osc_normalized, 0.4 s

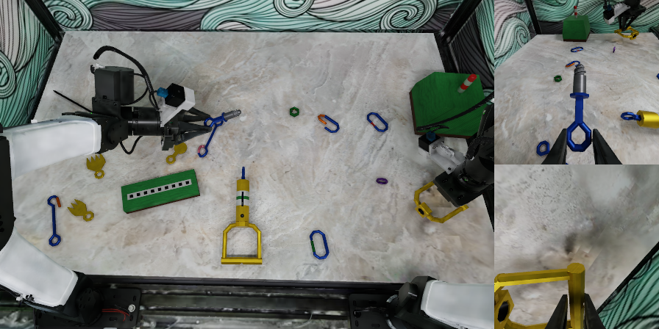R 241 -430 64, 7 -17 -98, 50 -84 18, 14. L 360 91 127, 19 -92 -33, -98 -18 -8, 25. Camera -2 -18 698, 42 3 -91, 2 -100 -2

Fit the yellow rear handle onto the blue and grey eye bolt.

[0.204, 0.243, 0.138, -0.193, -0.217, 0.069, 1.00, 0.000, 0.000, 0.000, 0.000, 0.000, 0.000, 1.00]
